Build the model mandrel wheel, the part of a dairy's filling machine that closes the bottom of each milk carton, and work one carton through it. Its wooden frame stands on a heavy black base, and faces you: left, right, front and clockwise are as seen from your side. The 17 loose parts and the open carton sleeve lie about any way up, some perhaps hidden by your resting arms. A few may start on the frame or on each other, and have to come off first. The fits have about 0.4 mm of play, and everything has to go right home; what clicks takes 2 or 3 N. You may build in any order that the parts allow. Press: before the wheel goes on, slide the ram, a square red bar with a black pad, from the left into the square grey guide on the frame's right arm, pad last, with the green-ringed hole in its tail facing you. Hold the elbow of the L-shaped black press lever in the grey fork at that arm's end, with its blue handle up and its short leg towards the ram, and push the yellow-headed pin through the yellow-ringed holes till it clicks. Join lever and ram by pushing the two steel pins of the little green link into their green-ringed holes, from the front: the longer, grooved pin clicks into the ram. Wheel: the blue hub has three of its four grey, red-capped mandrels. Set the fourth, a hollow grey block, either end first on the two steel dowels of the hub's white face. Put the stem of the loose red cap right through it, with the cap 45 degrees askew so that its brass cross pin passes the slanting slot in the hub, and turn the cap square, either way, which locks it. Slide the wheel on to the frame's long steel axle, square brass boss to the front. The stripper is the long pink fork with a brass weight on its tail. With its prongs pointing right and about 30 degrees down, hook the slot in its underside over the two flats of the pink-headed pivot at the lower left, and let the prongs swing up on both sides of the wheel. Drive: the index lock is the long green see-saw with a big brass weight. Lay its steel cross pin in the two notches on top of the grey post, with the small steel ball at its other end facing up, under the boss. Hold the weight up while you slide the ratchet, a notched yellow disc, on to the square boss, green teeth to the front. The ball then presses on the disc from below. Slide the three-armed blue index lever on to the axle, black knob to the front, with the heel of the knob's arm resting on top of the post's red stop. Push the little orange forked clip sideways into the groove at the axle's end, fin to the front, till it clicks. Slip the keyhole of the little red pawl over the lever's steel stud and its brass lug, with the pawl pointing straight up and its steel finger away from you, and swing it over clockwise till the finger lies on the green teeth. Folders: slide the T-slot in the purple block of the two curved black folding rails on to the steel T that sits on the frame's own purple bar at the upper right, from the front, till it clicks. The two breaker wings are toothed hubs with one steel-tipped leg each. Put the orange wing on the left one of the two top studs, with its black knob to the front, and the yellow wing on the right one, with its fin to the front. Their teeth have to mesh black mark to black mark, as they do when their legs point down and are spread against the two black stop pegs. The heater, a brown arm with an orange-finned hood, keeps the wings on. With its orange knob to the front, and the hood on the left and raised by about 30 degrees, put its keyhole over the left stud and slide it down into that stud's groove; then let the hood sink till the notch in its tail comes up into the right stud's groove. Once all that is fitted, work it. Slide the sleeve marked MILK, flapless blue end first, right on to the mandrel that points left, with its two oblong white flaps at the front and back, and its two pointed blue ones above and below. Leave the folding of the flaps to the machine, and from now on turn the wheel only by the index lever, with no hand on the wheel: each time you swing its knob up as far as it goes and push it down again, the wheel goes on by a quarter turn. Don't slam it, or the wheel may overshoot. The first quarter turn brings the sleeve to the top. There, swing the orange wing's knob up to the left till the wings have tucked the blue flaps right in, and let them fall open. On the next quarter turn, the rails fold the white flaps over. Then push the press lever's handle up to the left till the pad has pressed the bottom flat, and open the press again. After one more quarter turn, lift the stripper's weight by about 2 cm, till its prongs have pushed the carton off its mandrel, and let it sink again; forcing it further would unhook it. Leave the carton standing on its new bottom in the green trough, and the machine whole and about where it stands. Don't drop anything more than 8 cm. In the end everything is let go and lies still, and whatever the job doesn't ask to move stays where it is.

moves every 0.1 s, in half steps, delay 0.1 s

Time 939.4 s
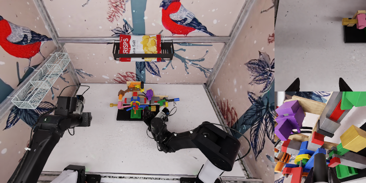C547 R506665372472516595544590498021 L424649348501580560600502497059

R506508500
R506508500
R504506500498500492500
R500506498497498488500
R504498498497498484518
R506494498497500482518
R503486488497500488516
R497478476502496496506
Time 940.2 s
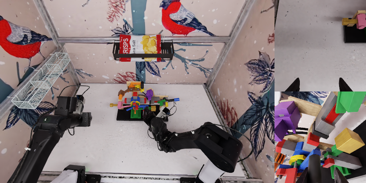C547 R508666371475520595550587495039 L424649348501580560600502497059

R498478458502494496500 L500496508504496498500
R501482442502492496500 L501494516508494496500
R503484448499490486500 L507494552521478483500
R508484466497490480500 L514496583532466470500
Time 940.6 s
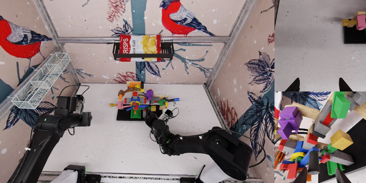C547 R511665366477521595553585493043 L424649349501579561600500498059

R516486493495492472506 L528512607542452456500
R520494509492492464506 L534518618547442443500
R525496519490490460505 L540520612551440435494
R521488525490488460500 L537508602554440429494
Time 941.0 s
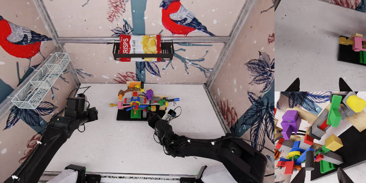C547 R517664364482528594564577490048 L430656361502571571597482516058

R519476523490484464500 L535496586556446427494
R519474519490482464500 L534488578554450427500
R523474515488482467506 L534490566547458433495
R523474511486480467506 L531492558543464438500
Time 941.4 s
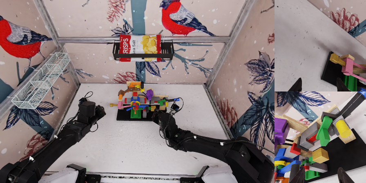C547 R526664369489537592577562484051 L436663372502556583581450531052

R522474507486480469505 L527492549539468442500
R522474503484480471500 L524494541537472444500
R522476497485480475500 L522494531533476446500
R524474495485480477500 L521494523531478446500
